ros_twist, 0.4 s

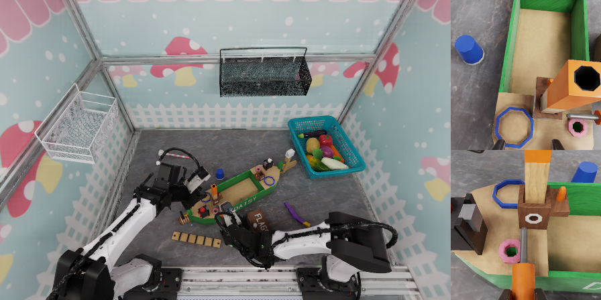R 191 53 93, 73 46 -50, 53 -85 -1, 15. L 266 140 153, 39 -59 -71, -83 -56 1, 30. Camera -118 47 886, 63 0 -78, 0 -100 0

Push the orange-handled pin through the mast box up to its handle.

right_twist: {linear: {x: 0.000, y: 0.000, z: 0.000}, angular: {x: 0.01, y: 0.00, z: 0.00}}
right_gripper: {position: 0.000}
left_twist: {linear: {x: -0.001, y: 0.000, z: -0.002}, angular: {x: 0.00, y: 0.00, z: 0.00}}
left_gripper: {position: 0.030}
